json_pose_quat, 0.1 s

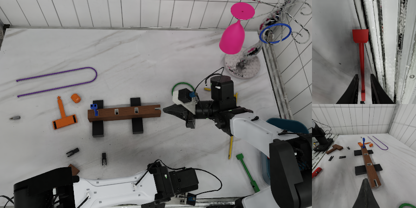R 315 -80 130, 13 94 -32, 99 -13 0, 0. L 73 -41 26, 0 -2 -100, -97 23 0, 24. Camera 0 11 849, 42 -7 -90, -3 -100 6
{"right": {"position": [0.315, -0.080, 0.130], "rotation": [0.383, -0.611, -0.534, -0.440], "gripper": 0.000}, "left": {"position": [0.073, -0.041, 0.026], "rotation": [0.007, 0.622, -0.783, 0.008], "gripper": 0.024}}

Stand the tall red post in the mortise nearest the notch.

{"right": {"position": [0.315, -0.080, 0.129], "rotation": [0.384, -0.611, -0.534, -0.440]}, "left": {"position": [0.074, -0.040, 0.024], "rotation": [0.006, 0.623, -0.782, 0.010]}}
